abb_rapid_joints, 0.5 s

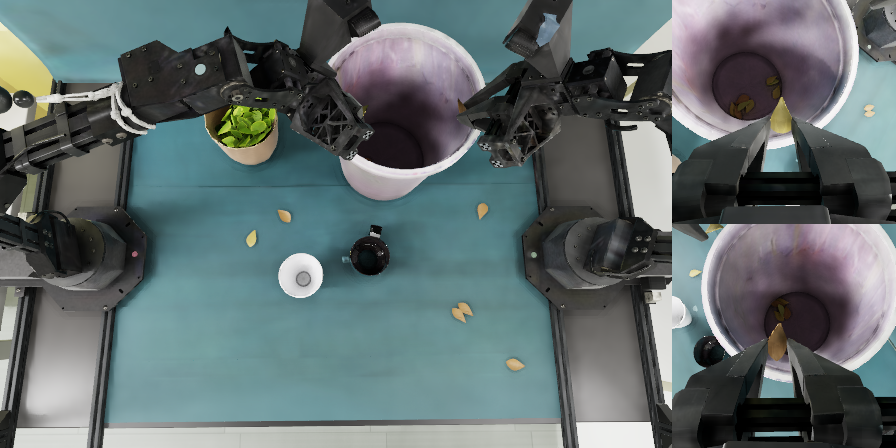R joints -25 -28 15 0 63 6, 143 -170 346, 28 58 -77, 86 -50 -7, 14. L joints 16 6 -18 0 63 -22, 145 -23 330, 18 -59 -78, -80 -55 23, 16. Camera -117 5 848, 22 -1 -98, 0 -100 1
T_ROB_R: MoveAbsJ [-25.4,-28.3,15.0,0.3,63.3,6.1], vmax, fine, tool0;
T_ROB_R: g_MoveTo 13.8;
T_ROB_L: MoveAbsJ [16.3,6.4,-17.5,-0.1,62.6,-22.3], vmax, fine, tool0;
T_ROB_L: g_MoveTo 15.5;

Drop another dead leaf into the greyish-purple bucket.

T_ROB_R: MoveAbsJ [-26.8,-25.4,10.9,0.4,62.9,6.0], vmax, fine, tool0;
T_ROB_R: g_MoveTo 0.0;
T_ROB_L: MoveAbsJ [18.1,11.4,-28.4,-0.2,65.7,-22.3], vmax, fine, tool0;
T_ROB_L: g_MoveTo 0.0;
